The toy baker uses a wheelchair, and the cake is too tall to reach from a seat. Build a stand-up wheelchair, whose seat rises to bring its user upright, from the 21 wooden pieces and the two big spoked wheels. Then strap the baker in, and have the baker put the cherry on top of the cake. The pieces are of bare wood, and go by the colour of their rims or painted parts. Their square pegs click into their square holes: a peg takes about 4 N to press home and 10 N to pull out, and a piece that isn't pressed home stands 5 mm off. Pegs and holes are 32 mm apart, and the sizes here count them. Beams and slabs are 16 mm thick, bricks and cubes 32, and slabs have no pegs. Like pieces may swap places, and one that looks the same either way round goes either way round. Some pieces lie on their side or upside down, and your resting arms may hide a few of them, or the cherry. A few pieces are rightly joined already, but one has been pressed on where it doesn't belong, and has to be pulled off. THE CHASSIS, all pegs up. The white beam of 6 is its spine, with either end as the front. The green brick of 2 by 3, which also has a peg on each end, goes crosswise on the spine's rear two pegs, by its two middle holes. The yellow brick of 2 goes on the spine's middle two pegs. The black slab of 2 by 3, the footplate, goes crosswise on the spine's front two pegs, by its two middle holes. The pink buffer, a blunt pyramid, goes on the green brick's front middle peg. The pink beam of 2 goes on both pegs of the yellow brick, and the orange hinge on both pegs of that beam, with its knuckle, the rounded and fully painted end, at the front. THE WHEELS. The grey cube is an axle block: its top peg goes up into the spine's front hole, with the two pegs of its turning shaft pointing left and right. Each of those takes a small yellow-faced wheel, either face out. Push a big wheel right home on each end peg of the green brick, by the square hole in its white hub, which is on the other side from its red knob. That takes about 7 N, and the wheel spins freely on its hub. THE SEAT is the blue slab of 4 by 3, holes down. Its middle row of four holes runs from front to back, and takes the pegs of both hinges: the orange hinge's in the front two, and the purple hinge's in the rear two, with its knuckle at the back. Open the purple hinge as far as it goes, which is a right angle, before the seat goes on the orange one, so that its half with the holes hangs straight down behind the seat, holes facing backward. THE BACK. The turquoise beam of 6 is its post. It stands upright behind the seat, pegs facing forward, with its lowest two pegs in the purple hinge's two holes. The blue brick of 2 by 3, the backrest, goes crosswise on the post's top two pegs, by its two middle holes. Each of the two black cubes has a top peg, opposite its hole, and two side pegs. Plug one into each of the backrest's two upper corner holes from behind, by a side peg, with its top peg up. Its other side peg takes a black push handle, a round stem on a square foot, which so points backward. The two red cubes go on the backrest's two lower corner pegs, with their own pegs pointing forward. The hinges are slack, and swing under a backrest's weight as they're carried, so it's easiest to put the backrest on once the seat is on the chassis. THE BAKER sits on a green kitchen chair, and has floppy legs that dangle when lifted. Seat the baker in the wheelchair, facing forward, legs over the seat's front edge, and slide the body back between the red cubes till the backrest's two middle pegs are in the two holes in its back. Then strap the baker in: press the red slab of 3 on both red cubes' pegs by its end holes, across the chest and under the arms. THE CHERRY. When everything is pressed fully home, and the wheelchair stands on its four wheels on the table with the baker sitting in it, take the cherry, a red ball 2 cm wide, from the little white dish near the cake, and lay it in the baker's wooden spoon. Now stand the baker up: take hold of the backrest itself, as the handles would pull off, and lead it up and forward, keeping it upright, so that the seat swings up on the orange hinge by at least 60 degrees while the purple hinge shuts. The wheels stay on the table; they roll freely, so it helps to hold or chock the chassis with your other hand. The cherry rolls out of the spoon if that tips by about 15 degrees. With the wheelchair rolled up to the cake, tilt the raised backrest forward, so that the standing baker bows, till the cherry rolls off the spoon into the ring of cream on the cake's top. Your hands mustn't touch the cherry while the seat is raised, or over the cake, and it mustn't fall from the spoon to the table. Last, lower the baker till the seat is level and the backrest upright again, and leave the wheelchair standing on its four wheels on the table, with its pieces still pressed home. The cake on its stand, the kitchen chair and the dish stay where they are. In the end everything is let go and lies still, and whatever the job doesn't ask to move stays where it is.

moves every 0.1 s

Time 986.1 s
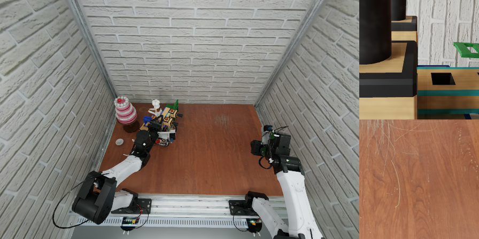C551 R607666345511571569599500485050 L484656378537499593504600499063

L503517500497499507490
L502517500496499507490
L502519499496499507490
L502520500495499507490
L501520500495499507490
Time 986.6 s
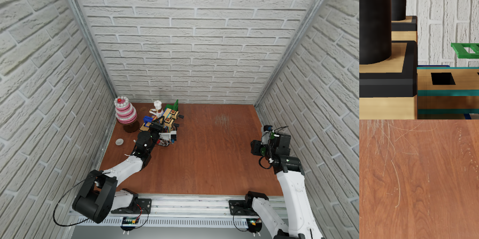C551 R607666345511571569599500485050 L485657378537500593500600500063

L500519500495499506490
L499519501495499506490
L499518501494499506490
L499518501494499505490
L499518501494499505490
L499518501494499505490
L499518501494499505490
L499518501494499505490
L499518501494499505490
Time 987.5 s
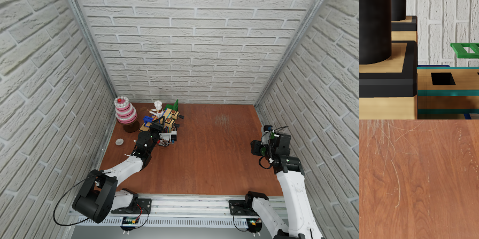C551 R607666345511571569599500485050 L485658378537500593499600500063

L499518501494499505490
L499517501494499504490
L499516501494499503490
L498515501494499503490
L499516500494499503490
L499516500494499503490
L498515501494499503490
